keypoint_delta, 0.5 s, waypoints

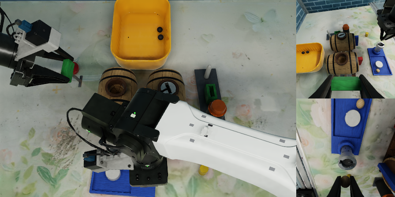R -1 615 163, 3 100 1, -5 -1 100, 15. L -165 509 332, 85 53 -2, -7 8 -99, 44. Camera 730, 0 89 46, 100 0 0

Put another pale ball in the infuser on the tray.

R498502502494499506494500495 L500500500503497543497504456
